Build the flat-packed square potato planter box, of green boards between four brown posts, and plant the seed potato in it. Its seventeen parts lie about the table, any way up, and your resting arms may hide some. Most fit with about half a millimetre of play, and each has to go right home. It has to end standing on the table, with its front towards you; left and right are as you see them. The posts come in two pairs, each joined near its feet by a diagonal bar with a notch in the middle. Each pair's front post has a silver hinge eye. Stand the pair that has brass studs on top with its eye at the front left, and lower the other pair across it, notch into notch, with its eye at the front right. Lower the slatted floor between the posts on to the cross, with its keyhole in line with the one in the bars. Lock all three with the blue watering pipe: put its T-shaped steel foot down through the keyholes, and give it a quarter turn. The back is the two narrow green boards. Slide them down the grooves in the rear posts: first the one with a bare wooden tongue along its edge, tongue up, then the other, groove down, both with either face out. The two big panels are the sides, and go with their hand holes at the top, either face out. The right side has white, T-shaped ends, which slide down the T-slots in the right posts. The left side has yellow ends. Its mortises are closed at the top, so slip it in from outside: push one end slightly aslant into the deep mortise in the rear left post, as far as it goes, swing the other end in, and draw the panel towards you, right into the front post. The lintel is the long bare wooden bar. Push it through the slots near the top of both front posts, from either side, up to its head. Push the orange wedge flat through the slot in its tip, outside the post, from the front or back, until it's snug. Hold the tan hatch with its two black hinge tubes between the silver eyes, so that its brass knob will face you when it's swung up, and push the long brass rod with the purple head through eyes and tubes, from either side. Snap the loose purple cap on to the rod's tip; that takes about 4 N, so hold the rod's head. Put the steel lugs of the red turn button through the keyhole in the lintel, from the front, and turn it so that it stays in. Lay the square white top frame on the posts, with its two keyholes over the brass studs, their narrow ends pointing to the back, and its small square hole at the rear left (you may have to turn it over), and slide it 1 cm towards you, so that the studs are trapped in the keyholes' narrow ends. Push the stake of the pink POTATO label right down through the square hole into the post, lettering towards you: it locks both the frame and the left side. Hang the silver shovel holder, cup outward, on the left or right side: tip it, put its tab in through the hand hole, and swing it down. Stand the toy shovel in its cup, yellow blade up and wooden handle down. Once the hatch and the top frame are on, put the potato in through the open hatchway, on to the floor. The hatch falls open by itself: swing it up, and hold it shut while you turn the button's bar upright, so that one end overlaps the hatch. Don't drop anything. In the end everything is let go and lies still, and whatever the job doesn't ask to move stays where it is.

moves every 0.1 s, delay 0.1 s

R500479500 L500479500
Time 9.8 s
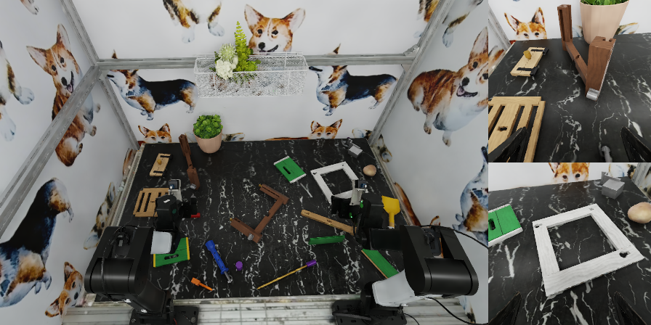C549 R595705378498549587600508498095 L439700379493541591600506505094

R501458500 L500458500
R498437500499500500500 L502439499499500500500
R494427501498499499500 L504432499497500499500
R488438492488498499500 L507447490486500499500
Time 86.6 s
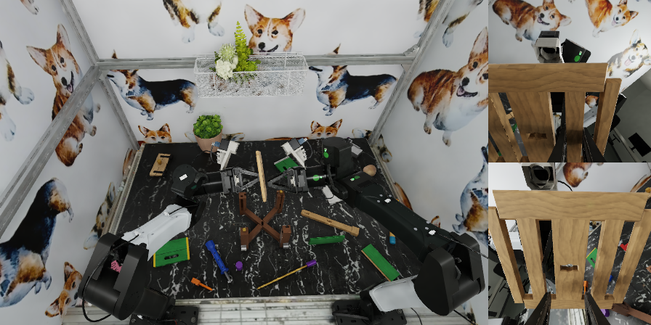C549 R517643351401516495509573568034 L512632351598483504490425434015

R497501501
R498501500
R498501500
R498502499
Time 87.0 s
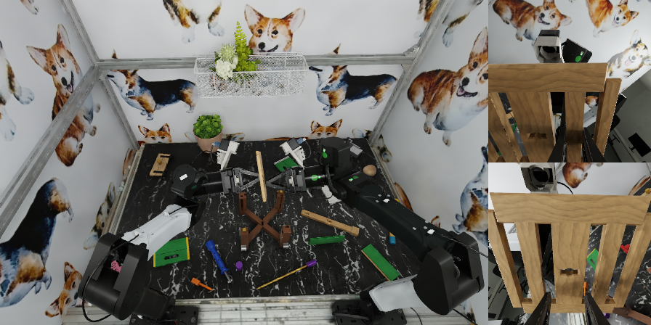C549 R516643351401516496509573568034 L512633351599483504490425434015

R498502499
R499501500
hold
hold
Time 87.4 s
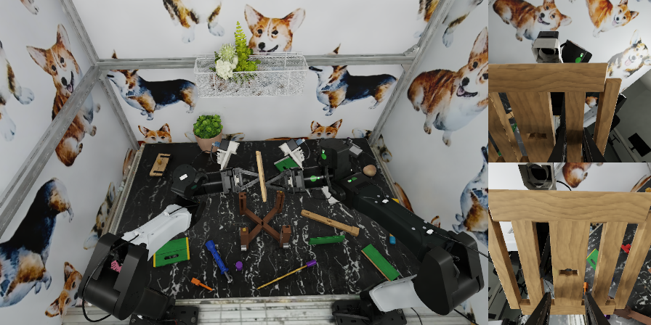C549 R515643351401516496509573567034 L512633351599483504490425434015

hold
R497500500
R494500500
R492500500
R493500500
R496499501
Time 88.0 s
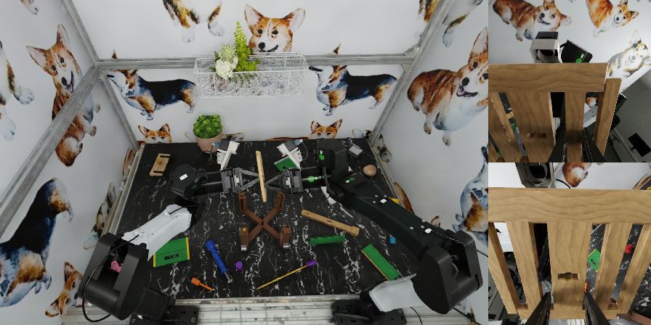C549 R514644351401516495509574567034 L512633351599483504490425434015

R498498501
R499498500
R499498500
hold
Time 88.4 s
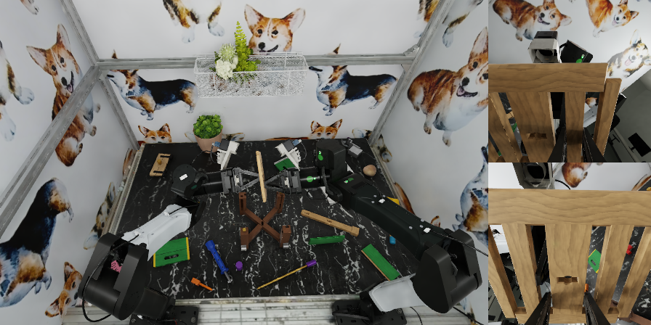C549 R513644351401516496509574567034 L512633351599483504490425434015

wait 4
R500499500500500501466
R500498500500500501466
R500498500500500501472
R500499500500500501472
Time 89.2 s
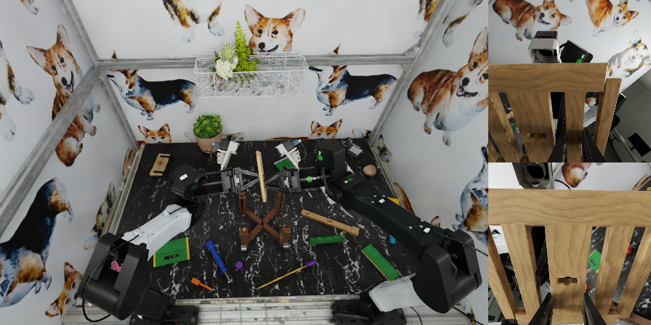C549 R513644351401516496509574567029 L512633351599483504490425434015

R500499500500500501472
hold
hold
hold
hold
